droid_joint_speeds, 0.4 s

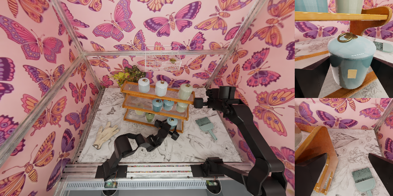R joints 1 70 73 -44 -1 -1, 353 -296 279, 76 3 -65, 4 -100 -1, 86. L joints -63 119 45 62 -23 -5, 287 -105 83, 77 -62 -18, -63 -78 0, 75. Camera -48 69 800, 63 0 -77, -1 -100 -1

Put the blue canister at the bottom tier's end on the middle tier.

[0.00, 0.00, 0.00, 0.00, 0.00, 0.00, 0.00, -0.03, -0.16, -0.25, 0.09, 0.02, 0.01, 0.30]
